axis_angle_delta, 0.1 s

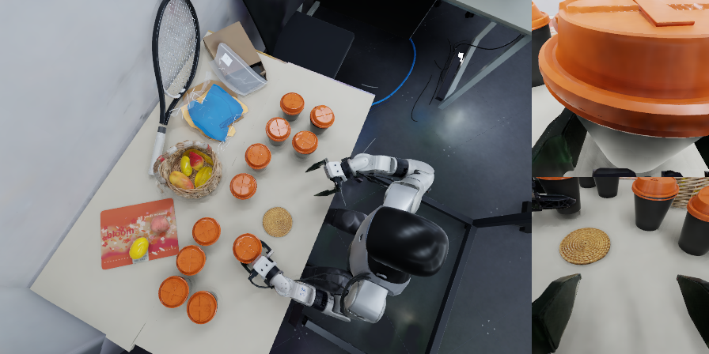R 216 -133 103, 69 60 -42, 65 -76 -3, 81. L 332 146 51, 92 -33 -22, -34 -94 0, 70. Camera 277 126 955, 11 -24 -96, -91 -41 0

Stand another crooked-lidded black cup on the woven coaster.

right position: -0.6 -2.7 -1.1; rotation: 0.06 -0.35 -0.93 7.4; gripper: 8.2
left position: 1.7 3.4 1.0; rotation: -0.01 -0.28 0.96 7.9; gripper: 5.9
